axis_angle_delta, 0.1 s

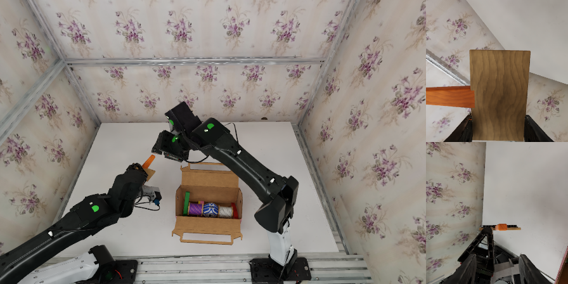R 292 106 321, 22 70 -68, 10 -71 -70, 48. L 267 211 245, 90 14 -41, -40 63 -66, 53. Camera -141 -57 885, 65 -1 -76, -1 -100 1

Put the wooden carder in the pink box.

right position: 0.7 2.2 -2.5; rotation: -0.33 0.29 -0.90 0.5; gripper: 4.7
left gripper: 1.3
